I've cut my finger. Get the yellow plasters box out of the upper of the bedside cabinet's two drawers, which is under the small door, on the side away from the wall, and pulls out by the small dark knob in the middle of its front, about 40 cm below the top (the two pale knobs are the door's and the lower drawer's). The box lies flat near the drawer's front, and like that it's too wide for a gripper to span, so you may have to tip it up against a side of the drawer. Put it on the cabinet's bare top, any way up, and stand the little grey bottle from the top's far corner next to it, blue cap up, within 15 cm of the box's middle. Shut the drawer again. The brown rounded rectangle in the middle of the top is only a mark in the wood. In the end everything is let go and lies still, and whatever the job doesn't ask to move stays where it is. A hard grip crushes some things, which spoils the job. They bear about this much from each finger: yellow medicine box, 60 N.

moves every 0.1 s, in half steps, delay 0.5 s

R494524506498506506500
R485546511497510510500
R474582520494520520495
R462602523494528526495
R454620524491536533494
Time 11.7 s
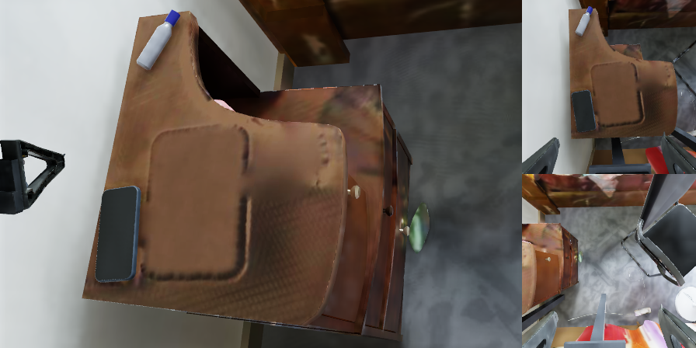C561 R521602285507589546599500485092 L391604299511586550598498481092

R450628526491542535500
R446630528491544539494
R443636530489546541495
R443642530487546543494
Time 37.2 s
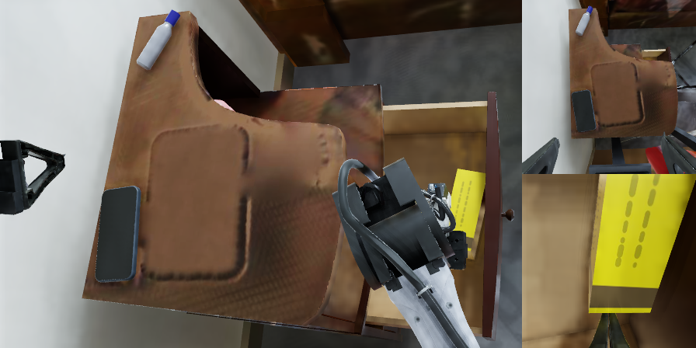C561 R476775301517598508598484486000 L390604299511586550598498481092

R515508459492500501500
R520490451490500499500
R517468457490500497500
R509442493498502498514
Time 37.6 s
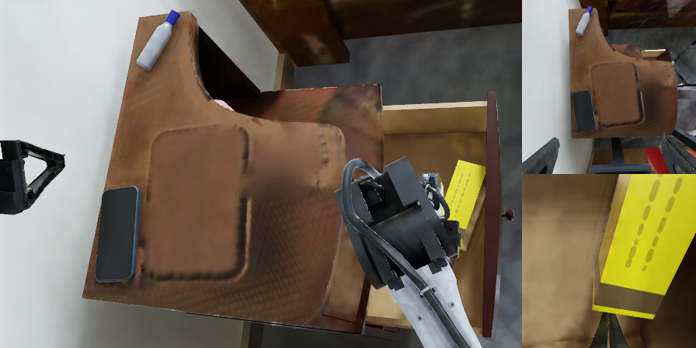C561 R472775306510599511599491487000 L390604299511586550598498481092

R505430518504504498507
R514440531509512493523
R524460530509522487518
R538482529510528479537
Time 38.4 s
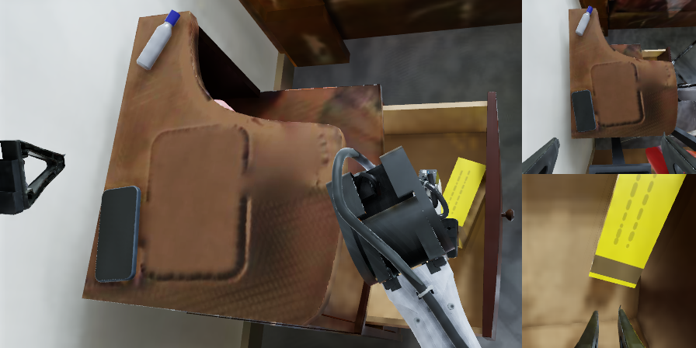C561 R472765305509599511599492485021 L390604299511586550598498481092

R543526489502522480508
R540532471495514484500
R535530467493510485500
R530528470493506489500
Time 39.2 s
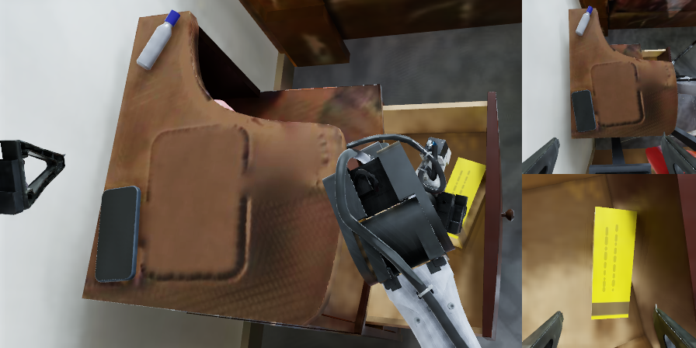C561 R477760320526594520591483461082 L390604299511586550598498481092

R516514481496502496500
R509504493
R504500498
R502500496
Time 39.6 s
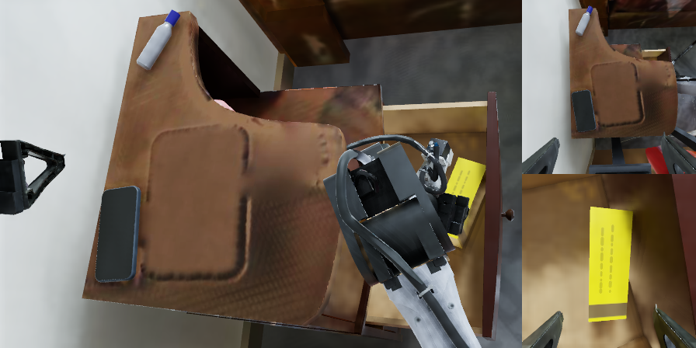C561 R478761319528594519590481460082 L390604299511586550598498481092

hold
hold
R500500496
R500500496
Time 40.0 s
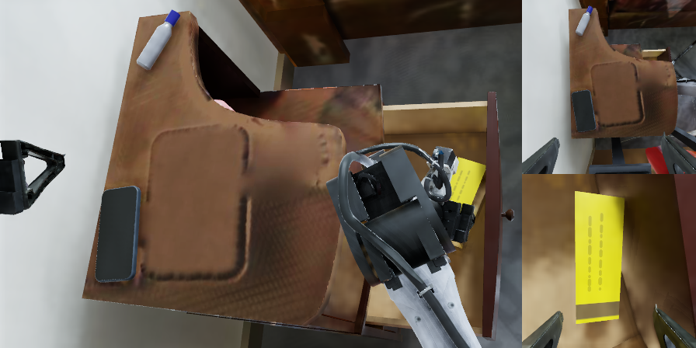C561 R480764316531594517589478460082 L390604299511586550598498481092

R500500496
hold
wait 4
R503510512
R506520523502502498500
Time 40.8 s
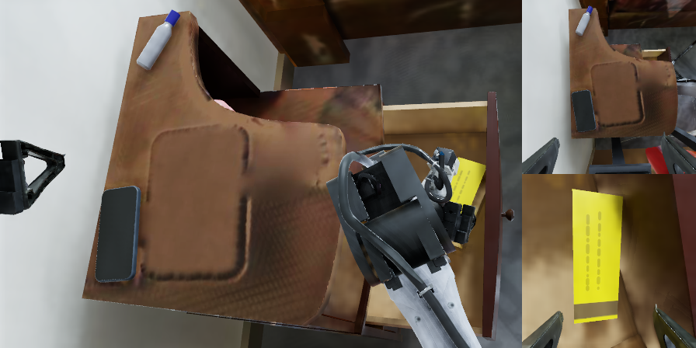C561 R480764315531594517589478460082 L390604299511586550598498481092

R509534537504504498500
R515542541506504498500
R515544535506504498500
R512544525
R507542517
R505542512
R507538517
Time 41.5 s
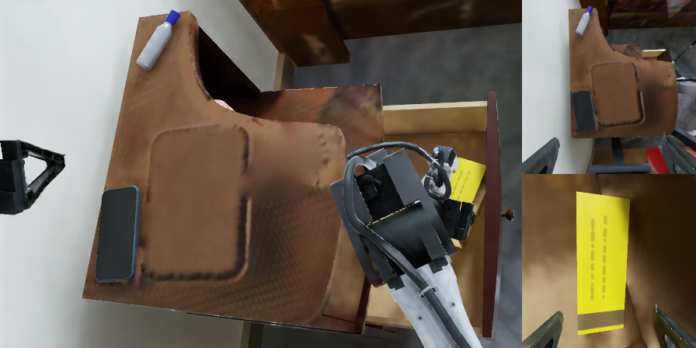C561 R480767318531593517589478459082 L390604299511586550598498481092

R509536519
R508530523
R508524523
R507514519502500498495
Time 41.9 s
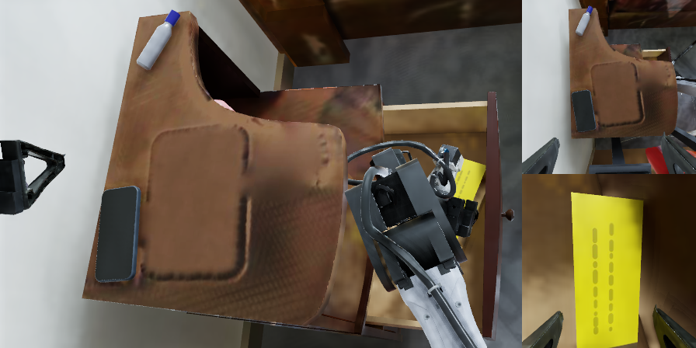C561 R482775320532593518588478457082 L390604299511586550598498481092

R505506516502498498495
R505500514502498498490
R505500514502498498490
R505500512502498498490
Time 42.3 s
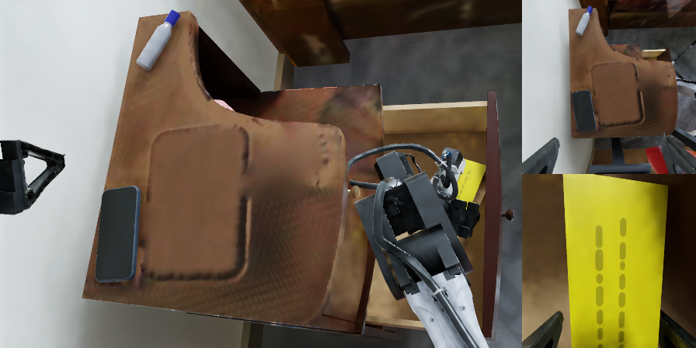C561 R482781321532593517587478457082 L390604299511586550598498481092

R505500512502498500490
R503500508502498500490
R500500506502498500490
R500500506502498500490
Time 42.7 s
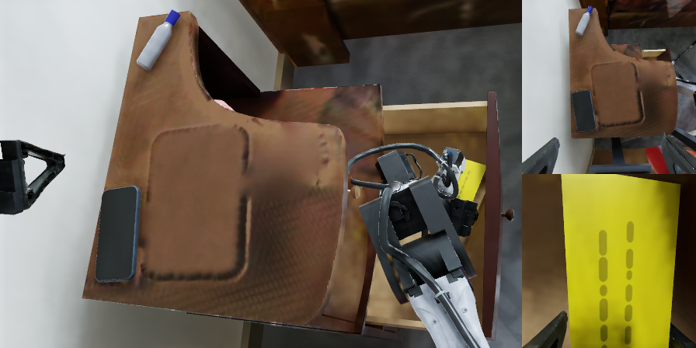C561 R482782322532593517587478457071 L390604299511586550598498481092

R500502502500500500490
R502502500500500500490
R506502496500502498490
R507502493500502498490
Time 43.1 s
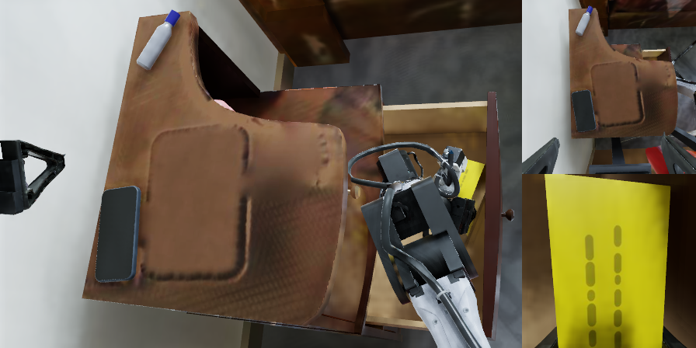C561 R483782323533593517587477457058 L390604299511586550598498481092

R507502493500502498495
R509502493498502498495
R507502493498502498495
R507502493498502498505
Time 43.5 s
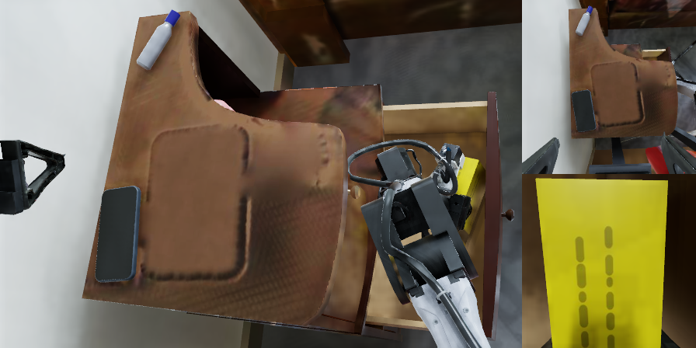C561 R482782324531593518588479458052 L390604299511586550598498481092

R507488493
R504474494
R502444496498500498500
R502416502500498498500
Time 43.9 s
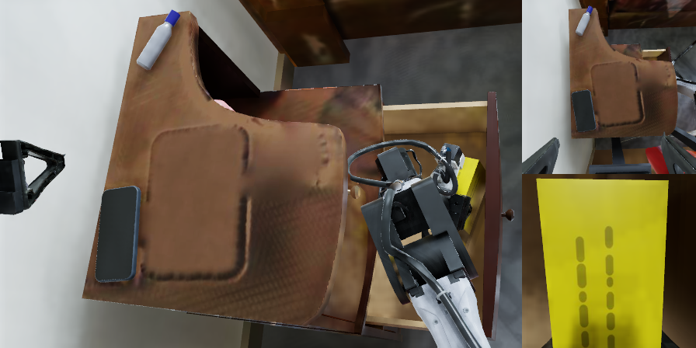C561 R482782324531593519588479458052 L390604299511586550598498481092

R503378514504496500500
R504348530508494501500
R502328544512492501500
R504320554516490503500
R503316558518488503500
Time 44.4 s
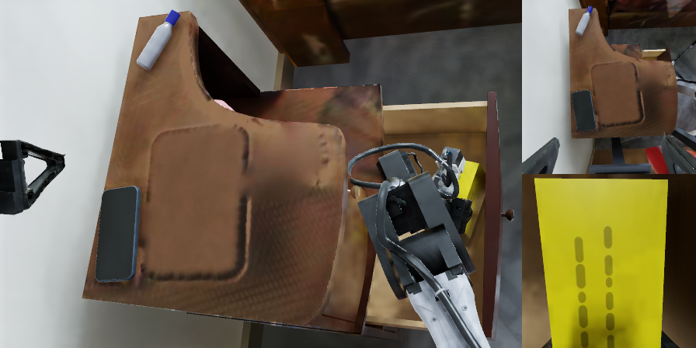C561 R482780321530594517589479459052 L390604299511586550598498481092

R500316554518488505500
R496314548520486506500
R491312541519486508500
R487308531519486508500
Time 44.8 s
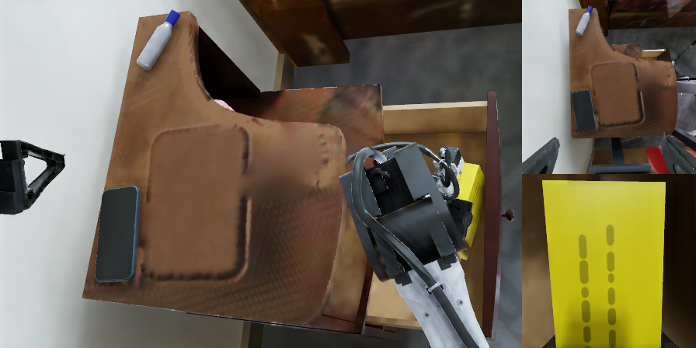C561 R482763316527595514591480465051 L390604299511586550598498481092

R482308523519486510500
R473308512519484510500
R468310503519484512500
R464310497519484512500
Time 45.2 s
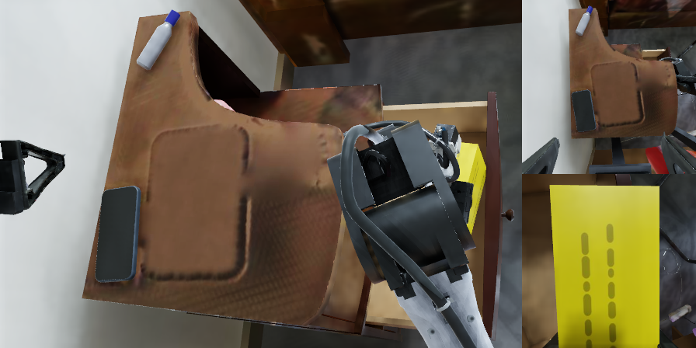C561 R484739317524595518594483469050 L390604299511586550598498481092

R462310495519484514500
R458312493521482514500
R455312488521480514500
R451314482519480514500
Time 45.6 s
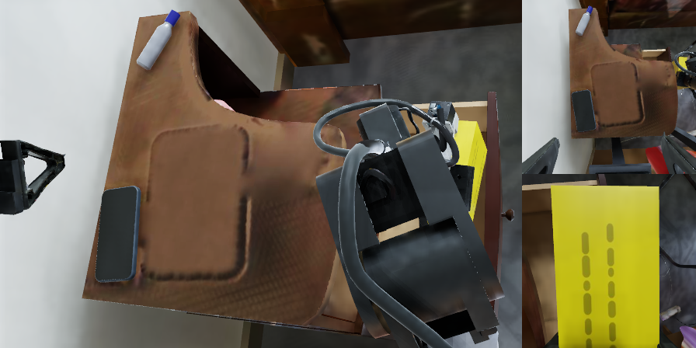C561 R485713315523594524595484472050 L390604299511586550598498481092

R451316482519480516505
R441316487521480516500
R426310496527480518500
R390336497527482518500
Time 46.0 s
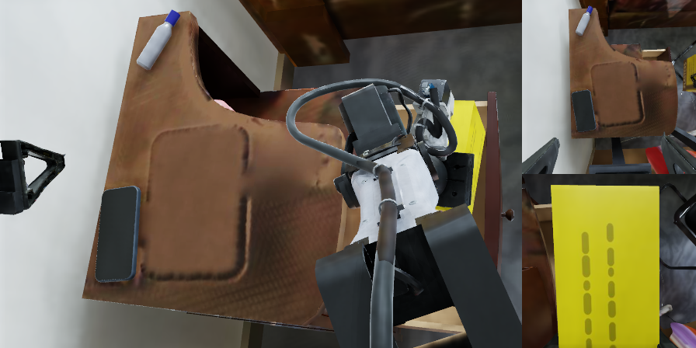C561 R485686311521593529596486474050 L390604299511586550598498481092

R362366493525486518500
R346416492519492518500
R344450491517498515500
R350480494511504513500
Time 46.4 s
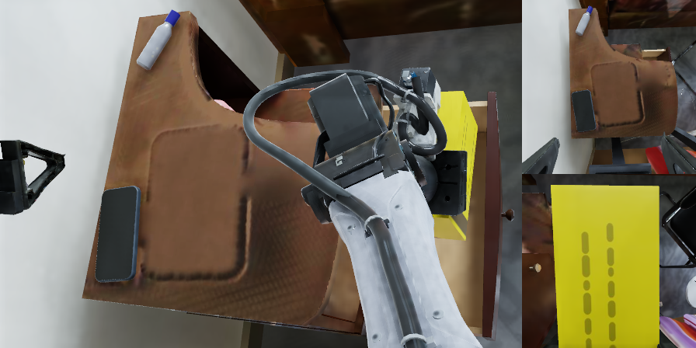C561 R483663304520593531597486480050 L390604299511586550598498481092

R354492488507506513500
R372498492503506514500
R388502493499506516500
R410512493493506515500
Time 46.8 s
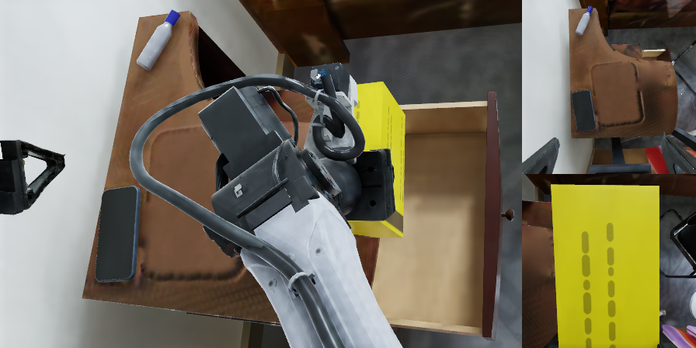C561 R464647302513591539599490489050 L390604299511586550598498481092

R423520490489504517500
R433514489489502517500
R437504487491500517500
R445488488495498518500
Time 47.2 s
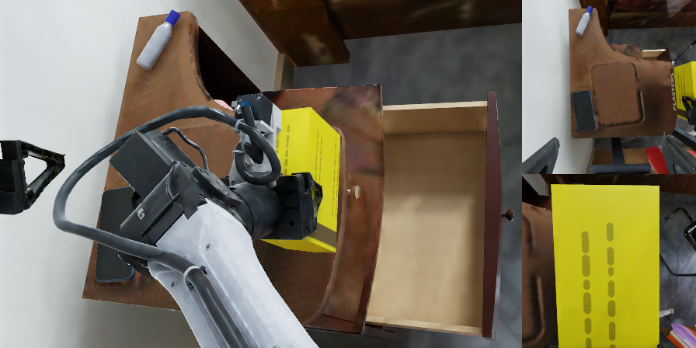C561 R444651300514591538599489489050 L390604299511586550598498481092

R453478488499496518500
R457478489497494516500
R459478487497494516500
R459478487497494516500
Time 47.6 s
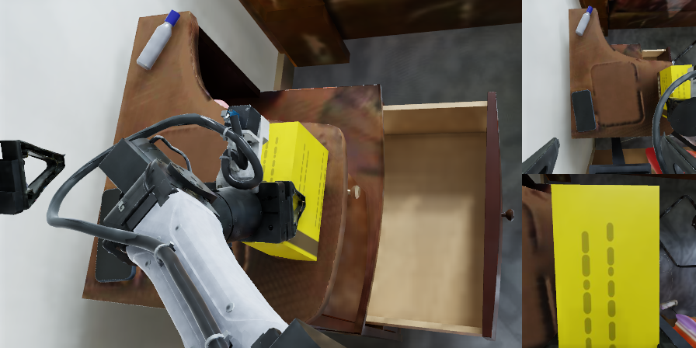C561 R438659300515594532598489485050 L390604299511586550598498481092

R459478487499494516500
R467480489499496512500
R478482494501498508500
R490484501
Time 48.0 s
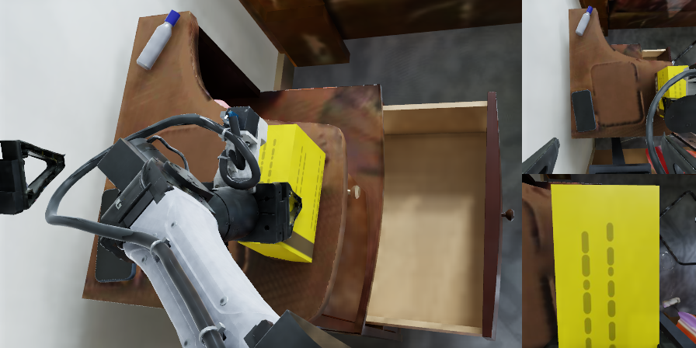C561 R437660300515594531598490484050 L390604299511586550598498481092

R500490502
R500490502
R502490502
R500490502
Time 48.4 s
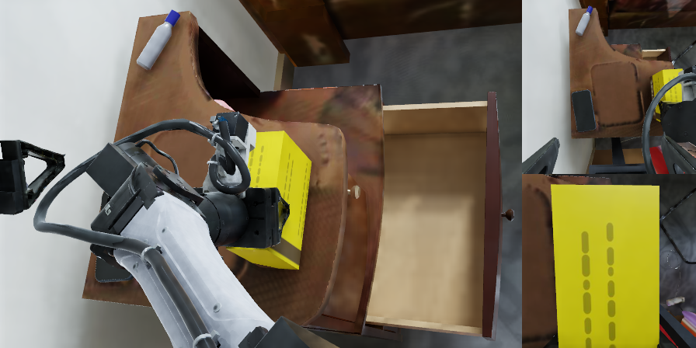C561 R432659298510595529599494487050 L390604299511586550598498481092

R502490502
R502492502
R500492502
R502492502
R502494502
R502496502
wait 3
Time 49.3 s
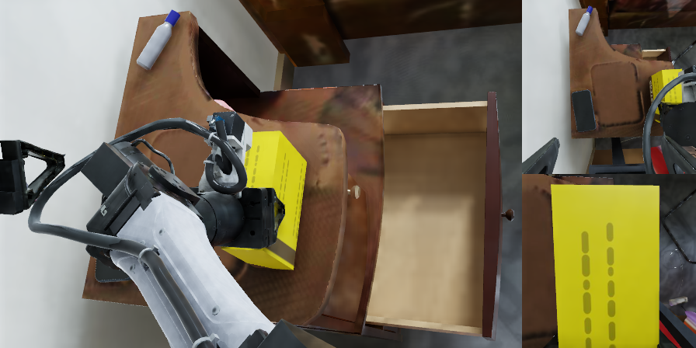C561 R431658298508595529599495487050 L390604299511586550598498481092

R502508500
R502514500504502498500
R502522500506502496500
R506532494506502494500
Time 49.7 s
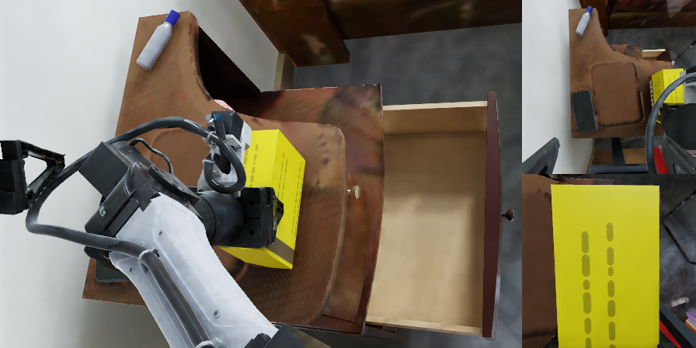C561 R431657298508595530599496487050 L390604299511586550598498481092

R509534491502502494500
R511530491500502494500
R511522493
R511518493
R509516491496502496516
R509516491496502496516
